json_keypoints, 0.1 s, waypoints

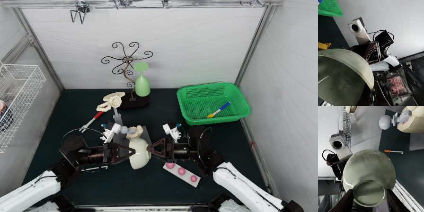R 181 -40 241, 12 97 -20, 16 -22 -96, 53. L 159 29 279, 9 -100 0, -38 -4 92, 6. Camera -140 -65 878, 65 0 -76, -1 -100 0
{"right": {"points": [166.9, -156.7, 265.9, 175.0, -32.0, 276.4, 186.6, -48.2, 206.2]}, "left": {"points": [147.8, 148.4, 279.2, 153.6, 28.4, 291.1, 163.5, 29.3, 267.0]}}

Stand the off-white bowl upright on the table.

{"right": {"points": [167.7, -157.0, 265.7, 174.4, -29.9, 287.5, 189.5, -50.7, 195.6]}, "left": {"points": [149.1, 149.9, 277.9, 157.5, 30.1, 286.6, 165.0, 30.9, 268.1]}}
